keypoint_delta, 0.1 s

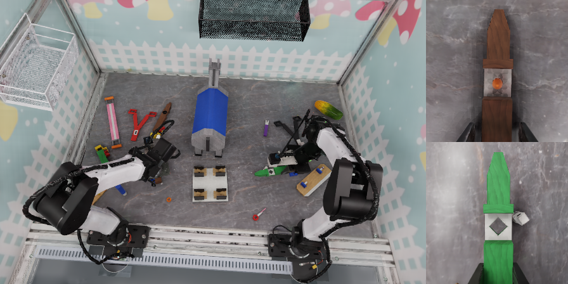R 265 870 383, -41 91 -6, -18 -2 98, 24. L -205 924 405, -13 91 39, 97 2 26, 39. Camera 944, 1 87 49, 100 -1 0

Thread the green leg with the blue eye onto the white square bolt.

R502489487494500528503500482 L500500500504500501496500499
